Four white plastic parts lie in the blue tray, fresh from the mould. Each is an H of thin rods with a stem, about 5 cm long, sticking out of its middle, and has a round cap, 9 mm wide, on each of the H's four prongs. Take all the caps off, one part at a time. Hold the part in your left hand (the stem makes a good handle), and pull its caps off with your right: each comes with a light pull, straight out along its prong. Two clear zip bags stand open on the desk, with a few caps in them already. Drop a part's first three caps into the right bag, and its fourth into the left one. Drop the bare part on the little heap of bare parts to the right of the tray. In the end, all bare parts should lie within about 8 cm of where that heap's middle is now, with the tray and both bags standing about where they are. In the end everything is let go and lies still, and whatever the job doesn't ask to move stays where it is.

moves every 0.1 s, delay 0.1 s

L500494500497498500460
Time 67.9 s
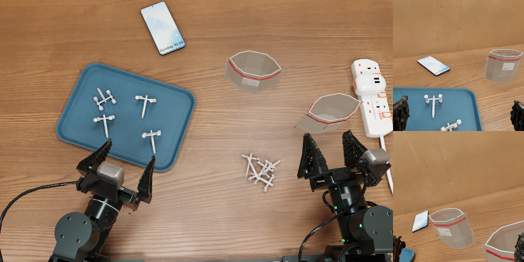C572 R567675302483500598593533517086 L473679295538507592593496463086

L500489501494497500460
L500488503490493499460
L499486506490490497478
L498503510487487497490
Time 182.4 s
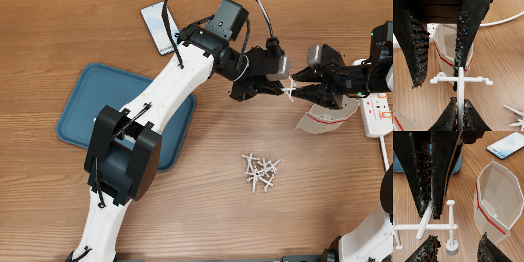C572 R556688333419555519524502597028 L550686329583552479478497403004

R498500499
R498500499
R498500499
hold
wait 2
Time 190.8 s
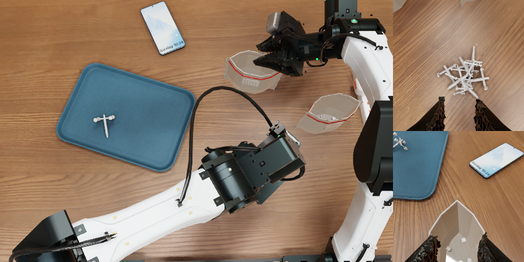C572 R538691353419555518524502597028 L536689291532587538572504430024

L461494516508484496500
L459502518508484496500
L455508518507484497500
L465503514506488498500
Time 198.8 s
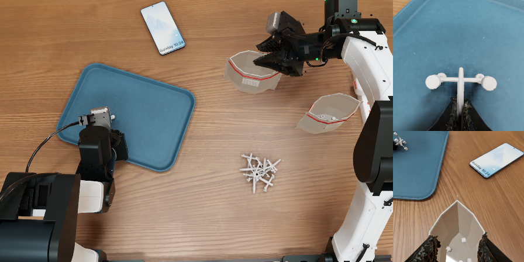C572 R538691353419555518524502597028 L449724323490562577599500514004

L500501498
L500493498499503500497
L500485498499506500497
L505471500499513500497
L511459505502519500497
L526457511505524500497
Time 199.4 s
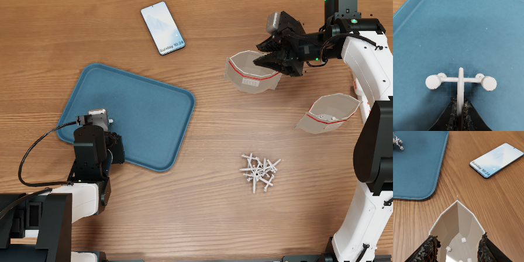C572 R538691353419555518524502597028 L449720320494568573600500508004

L539463513505526500497
L539476508503523500497
L543479506502522499497
L546479507502522499497
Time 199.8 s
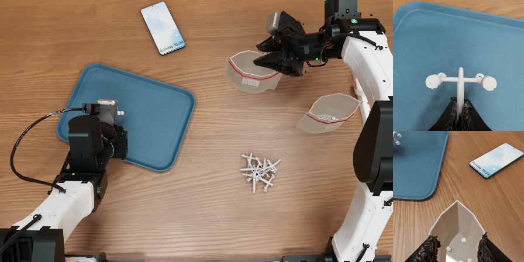C572 R538691353419555518524502597028 L457714323508567574599500489004

L544478507503521499497
L545478507503522499497
L546479505502522499497
L543480505502521499497
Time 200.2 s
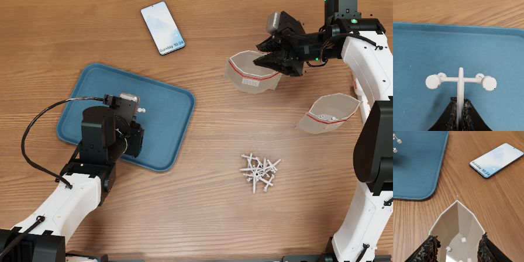C572 R538691353419555518524502597028 L471709324525567570594499467004

L543482505502522498497
L545485503501523499497
L540488501500521499497
L542486501501522498497
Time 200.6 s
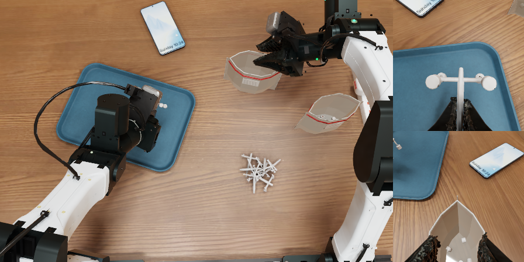C572 R538691353419555518524502597028 L483705326538567564586499449004

L544485501501524497497
L537488500501521497497
L539487499502523497497
L543486498501525497497
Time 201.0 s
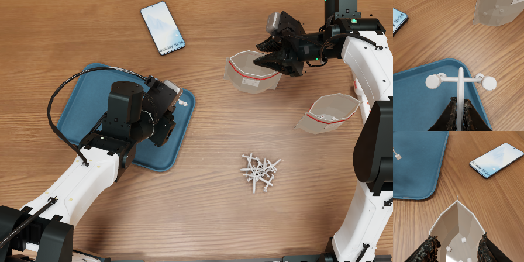C572 R538691353419555518524502597028 L493702327550567555576497435004

L536487499501521497497
L539485499502522496497
L542485498502525496497
L536487497502521497497
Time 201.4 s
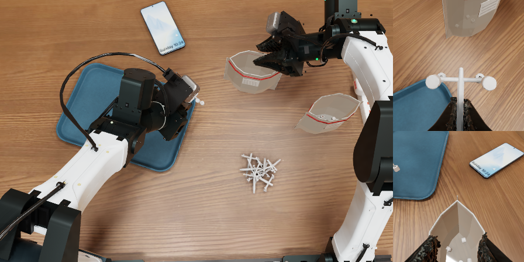C572 R538691353419555518524502597028 L504699328561566544561496421004

R503491497 L538486496503523496497
R506482493 L541485496502525495497
R506481496 L535487497502521495497
R511468496506500500500 L535486496502521495497
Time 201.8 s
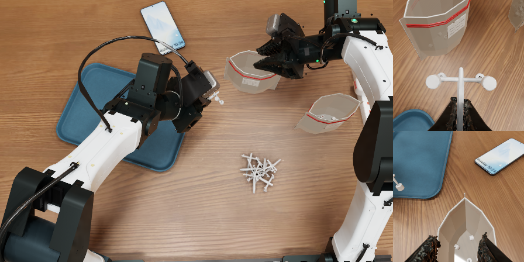C572 R538692351419556515523508597028 L514697329570564531545495411004

R514455492507500500500 L536485495502521495497
R516449491508500500500 L537485496502521494497
R522444490511500500500 L536485495502521494497
R525446486511500500500 L535486495502521494497
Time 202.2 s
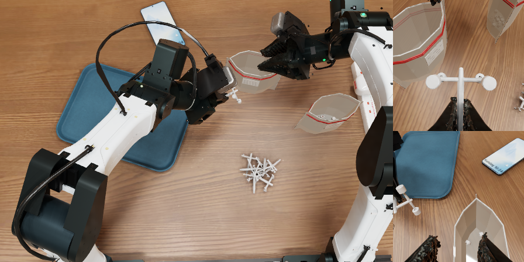C572 R541683347419557513523511597028 L523694329575563519529494404004

R527449482510500500500 L537485495502522493497
R519459489511500501500 L528488494502517494497
R521471485511499501500 L530487494502519493497
R523481479509499501500 L532486494501520493497
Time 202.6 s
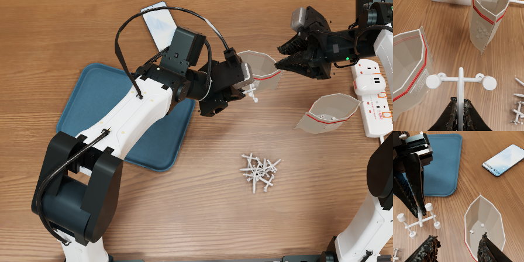C572 R547674342419557514523508597028 L531692330579561507514494401004

R526486476508500501500 L535486496502520493497
R521491479507500501500 L532487494502519492497
R515494483506499502500 L528487493502518493497
R510497486505499502500 L524488494502516493497
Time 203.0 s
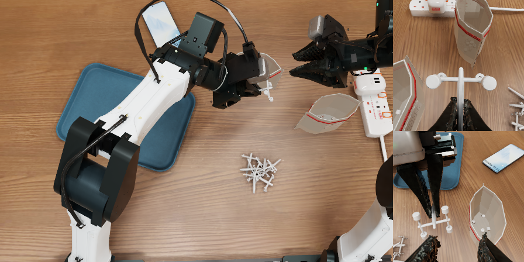C572 R554674337419557516523505597028 L540689330581558494497494400004

R509497487505499502500 L522489494502514493497
R508494488505500501500 L518490494501512494497
R506491491505500501500 L516492493500510494497
R505490493504501501500 L515492494501509494497
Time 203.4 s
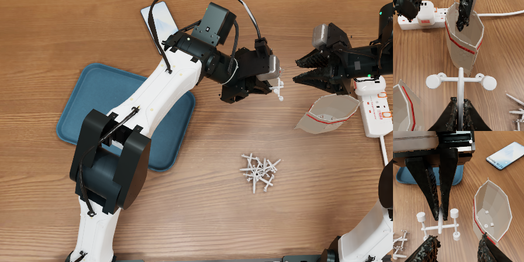C572 R555675335419557516522504597028 L545688331582556488488496401004

R504490494503501502500 L514493493500509495497
R504491494503501502500 L514493493499509495497
R504491494503501502500 L513494493499508495497
R504491494503501501500 L510495493499507495497
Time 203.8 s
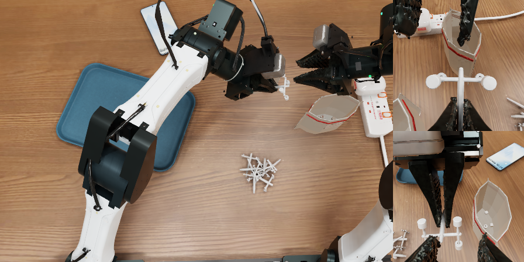C572 R555675334419556516522504597028 L548687331582555484483497402004

R503492495 L507496493499506496497
R501494497 L506495493499505496497
R500498498 L506496493499504496497
L506496493498504496497
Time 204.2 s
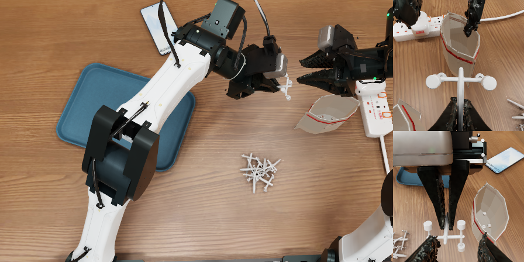C572 R556673333419555518523501597028 L548686330582555482481497402004

L505497494498503497497
L503498496
L501499498
hold
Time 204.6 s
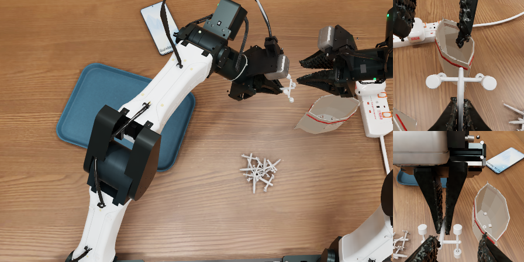C572 R556673333419555518523501597028 L549686329583552479478496403004

hold
hold
hold
R494505501
R489508502
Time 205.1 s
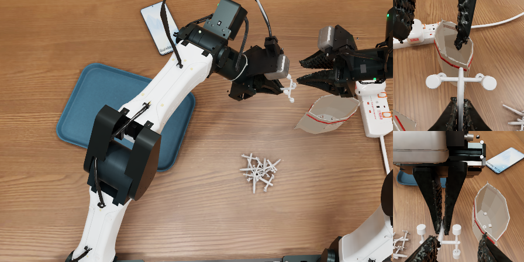C572 R556673333419555518523501597028 L549685329583552479478496403004

R486509502
R484507501
R485504500
R487504500
